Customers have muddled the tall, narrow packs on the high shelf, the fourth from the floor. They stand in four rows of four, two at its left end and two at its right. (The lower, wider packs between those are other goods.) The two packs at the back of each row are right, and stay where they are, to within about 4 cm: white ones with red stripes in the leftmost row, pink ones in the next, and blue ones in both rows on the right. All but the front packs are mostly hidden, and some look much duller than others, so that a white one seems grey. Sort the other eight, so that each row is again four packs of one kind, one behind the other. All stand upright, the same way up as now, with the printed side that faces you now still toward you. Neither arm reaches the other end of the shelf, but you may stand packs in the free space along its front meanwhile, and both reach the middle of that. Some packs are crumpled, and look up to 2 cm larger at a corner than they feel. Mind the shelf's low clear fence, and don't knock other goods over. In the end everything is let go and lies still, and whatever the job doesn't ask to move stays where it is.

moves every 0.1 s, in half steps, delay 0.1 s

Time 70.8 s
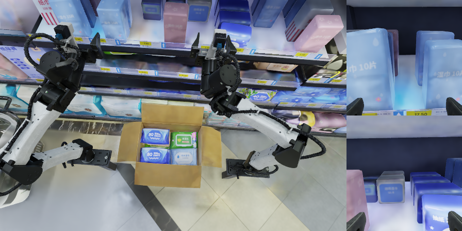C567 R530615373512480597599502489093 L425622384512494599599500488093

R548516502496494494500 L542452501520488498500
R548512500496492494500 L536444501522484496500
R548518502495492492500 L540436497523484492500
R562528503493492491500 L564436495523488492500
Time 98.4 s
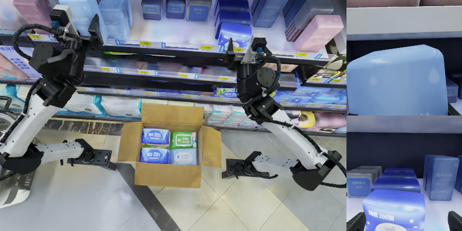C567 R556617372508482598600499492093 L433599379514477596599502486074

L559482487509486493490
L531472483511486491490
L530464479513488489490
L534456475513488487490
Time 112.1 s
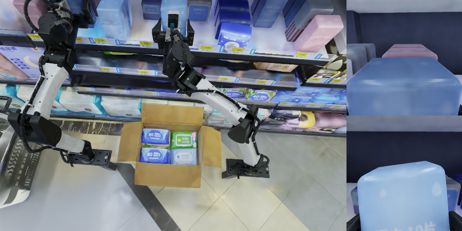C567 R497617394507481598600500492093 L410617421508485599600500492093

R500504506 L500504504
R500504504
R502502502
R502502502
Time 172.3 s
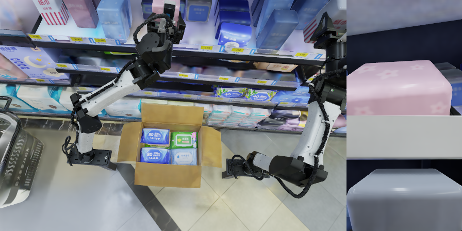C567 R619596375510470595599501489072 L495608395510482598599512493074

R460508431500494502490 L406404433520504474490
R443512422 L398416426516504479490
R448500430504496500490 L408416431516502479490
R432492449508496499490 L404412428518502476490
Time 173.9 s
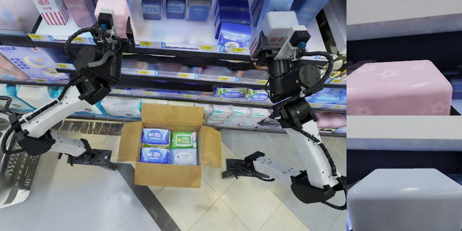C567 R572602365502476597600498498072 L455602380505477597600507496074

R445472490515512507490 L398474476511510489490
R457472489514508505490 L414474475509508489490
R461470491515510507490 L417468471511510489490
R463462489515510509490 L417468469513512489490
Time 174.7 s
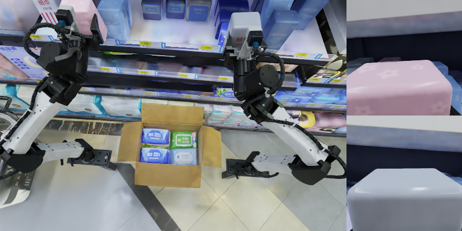C567 R548605368505476597600493494072 L429603383503479598600505498074

R445450486517504515490 L436472479513512491490
R457458489515502513490 L448470476513510491490
R457464493513502509490 L457462489515512491490
R455464496511502509490 L462456505519512490490
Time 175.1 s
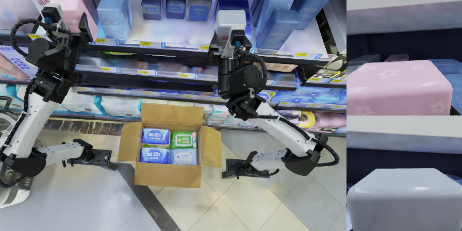C567 R537604368506474596600495492072 L420605387504481598600505497074

R441460495511500511490 L453452520521510490490
R437466511511498509490 L463452533521508490490
R440472531509498507490 L477444536523512490490
R451474538508500505490 L488432523527512492490
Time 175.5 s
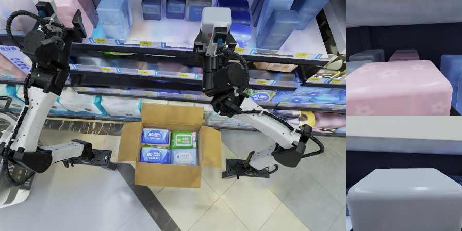C567 R525603370508473596600497491072 L412609397504485599600503497074

R456474546508498505490 L495446508524510494490
R456474552508498505490 L500458496522506494490
R453474560508496503490 L503456486524506494490
R466480549506496502490 L498450478526502494490
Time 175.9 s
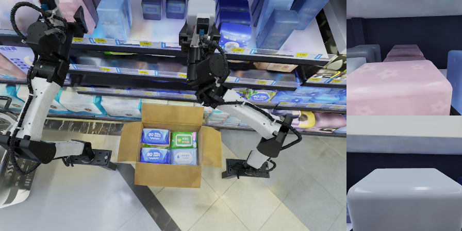C567 R515602377510471595599499490072 L411612404507489599600502493074

R464492555504494498490 L497474482520502494490
R457496560504492498490 L495498486514500495490
R455494558504492498490 L495504488512500495490
R452522552498490496490 L497498484514500495490
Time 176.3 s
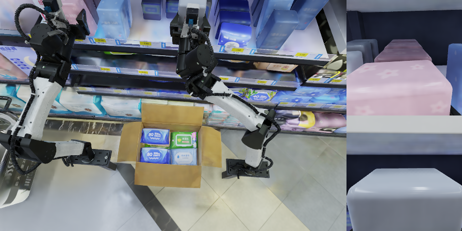C567 R509601385512471595599501487072 L411616406508490599600501492074

R451544544492490495490 L497502482512500497490
R463540533494488497490 L497506482508500497490
R470538527492490499490 L496504480
R478532520494490500490 L497504482
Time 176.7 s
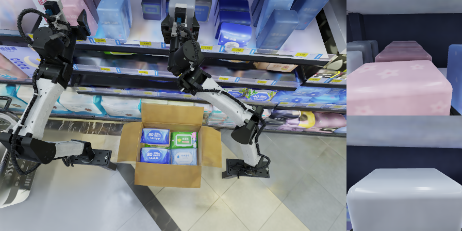C567 R502608391511475596599498488072 L411617406508487599600500492074

R481530518494492502490 L497504482
R481530518494492504490 L497504482
R481532518494494502490 L497504482
R485524515494494502490 L497504482
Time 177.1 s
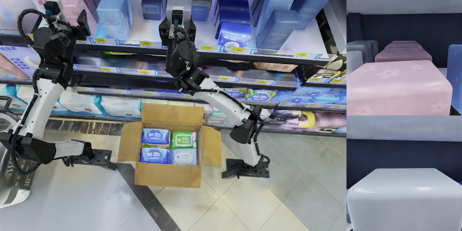C567 R500612392510478597599498489072 L411617406508486599600500492074

R491520513496496502490 L497504484
R493514511 L497502490
R495510508498496504490 L498504496
R495514510 L498502498
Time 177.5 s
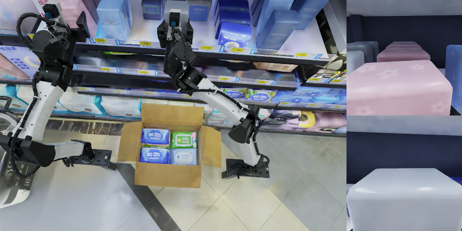C567 R499616394510481598599497489072 L411617404508485599600500492074

R491518511
R493516511
R493516511
R493514511
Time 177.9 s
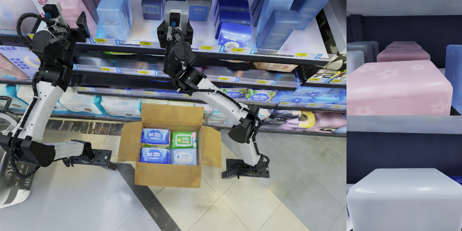C567 R499616394510481598599498489072 L411617404508485599600500492074

R493514511
R493514511
R493514511
R493514509
R491510507
R492504503
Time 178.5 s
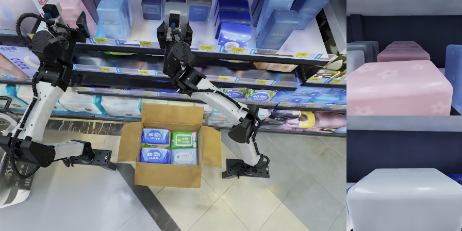C567 R498618394510482598599499489072 L411617403508485599600500492074

R494498500
R494498500
R496498500
hold
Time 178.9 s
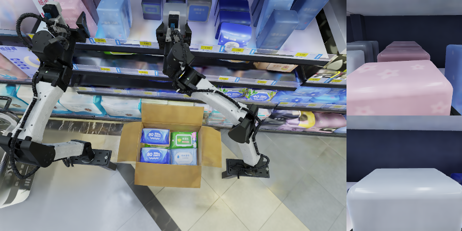C567 R497618394508482598600499491072 L411617403508485599600500492074

hold
hold
hold
R504498498500500500522 L500502500500500500521
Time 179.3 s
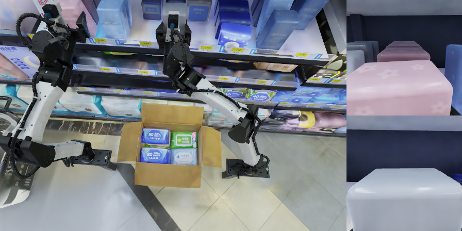C567 R497618394508481598600499492072 L411617403508485599600500492074

R506498496500500500522 L500502498500500500521
R506498496500500500516 L500500498500500500515
R508500497 L500488496506500502500
R510496495 L499478484510500501500
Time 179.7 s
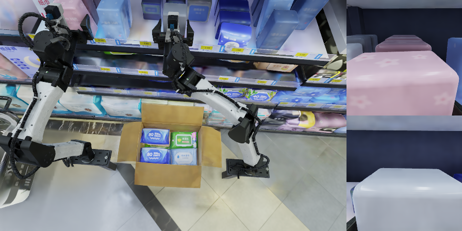C567 R497618394507481598600499493093 L411620404508489599600499491093

R512494495 L498476474510500501500
R512494495 L496474452510500499500
R512492495 L493468436510498499500
R517488485 L491472420508498501500
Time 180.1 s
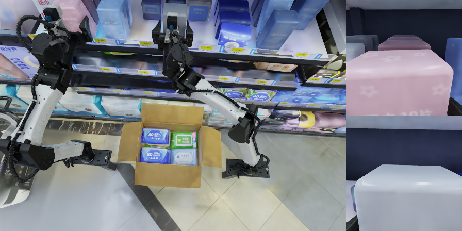C567 R496619395506481598600498493093 L410619400508488599600499492093

R520486474 L495476414
R517486462 L525490434
R515484457 L553498456
R508486451 L577508482
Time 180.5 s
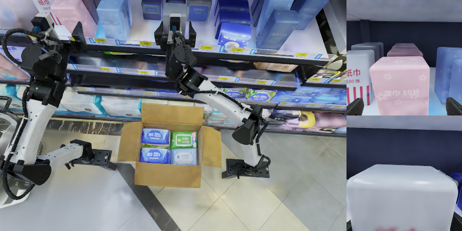C567 R499619392506482598600498493093 L411614387509483598600498491093

R502488448 L580516497495494506500
R504488452 L571514504497490506500
R506488453500506500500 L571508508498488506500
R510490453498508500500 L571496504504488504500
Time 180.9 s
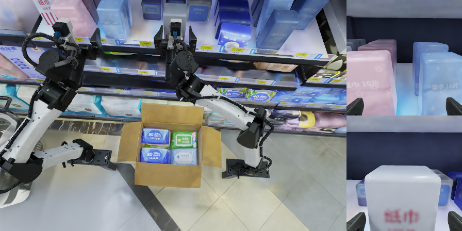C567 R498618386505481598600499494093 L425616384513486598599499487093

R510490453498508498500 L572482500508488499500
R527494460500506498500 L572470496510488497500
R546496468500506498500 L572462494512488495500
R560496477500506498500 L570458494514490495500
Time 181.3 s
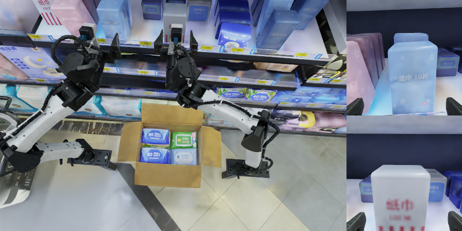C567 R500617379506482598600499494093 L441621384512491599599503488093

R575490482500506502500 L570460494511490493500
R585490485500506502500 L574464494511492493500
R588494491 L578466494509492493500
R590496497 L580472493510494495500
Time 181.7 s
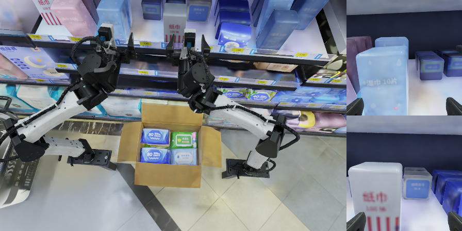C567 R511617375507482598600498493093 L455620382510489599599503490093

R584500497 L582472493508494495500
R576504498 L582474493508494495500
R572506498 L584476493508496495500
R570508498 L586480493506496496500
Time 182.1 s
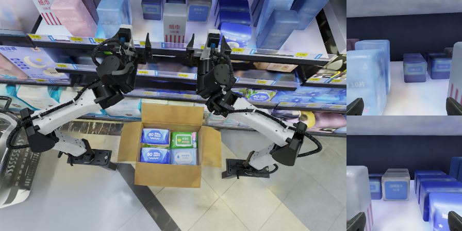C567 R527615374510481598599501490093 L468619381509487599600503491093

R568514500498496494500 L588484495506496496500
R566516501496496494500 L592484492506496496500
R562518501495494492500 L588488493
R554518504495494492500 L582490493
